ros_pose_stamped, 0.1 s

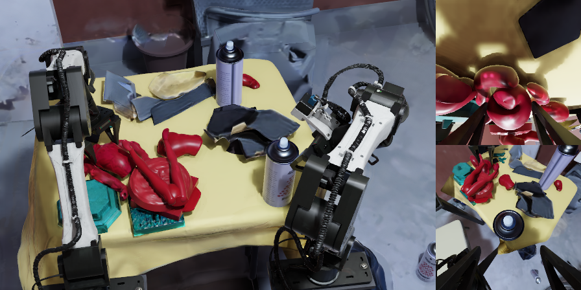R 188 -223 191, 44 55 -71, 77 -64 -1, 94. L 367 209 43, -24 -24 -94, 71 -70 0, 68. Camera -576 51 1125, 65 -8 -76, -12 -99 0
right_pose: {position: {x: 0.1884, y: -0.2234, z: 0.1913}, orientation: {x: -0.838, y: -0.391, z: -0.342, w: 0.166}}
right_gripper: {position: 0.0937}
left_pose: {position: {x: 0.3671, y: 0.2091, z: 0.0435}, orientation: {x: 0.909, y: 0.380, z: -0.159, w: 0.064}}
left_gripper: {position: 0.0682}

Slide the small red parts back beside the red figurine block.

right_gripper: {position: 0.0940}
left_pose: {position: {x: 0.3662, y: 0.2111, z: 0.0403}, orientation: {x: 0.906, y: 0.385, z: -0.163, w: 0.063}}
left_gripper: {position: 0.0624}
